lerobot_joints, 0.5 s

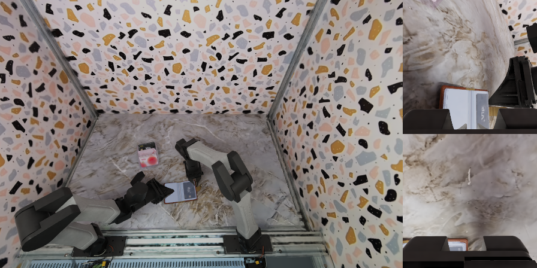R joints 37 119 88 -61 2 28, 261 -87 21, -1 -6 -100, 16 -99 5, 11. L joints -48 84 15 42 -6 -73, 211 27 35, 66 -59 -47, 10 -55 83, 15. Camera -123 -90 870, 64 -3 -77, -2 -100 2
{"right_j1.pos": 37.5, "right_j2.pos": 118.6, "right_j3.pos": 87.8, "right_j4.pos": -61.4, "right_j5.pos": 2.2, "right_j6.pos": 27.9, "right_grip.pos": 15, "left_j1.pos": -48.5, "left_j2.pos": 84.1, "left_j3.pos": 14.5, "left_j4.pos": 41.7, "left_j5.pos": -6.3, "left_j6.pos": -73.1, "left_grip.pos": 20}

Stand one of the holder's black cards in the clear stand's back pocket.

{"right_j1.pos": 38.6, "right_j2.pos": 121.3, "right_j3.pos": 89.3, "right_j4.pos": -60.2, "right_j5.pos": 2.1, "right_j6.pos": 29.1, "right_grip.pos": 15, "left_j1.pos": -48.7, "left_j2.pos": 84.4, "left_j3.pos": 15.8, "left_j4.pos": 41.5, "left_j5.pos": -6.5, "left_j6.pos": -73.3, "left_grip.pos": 22}
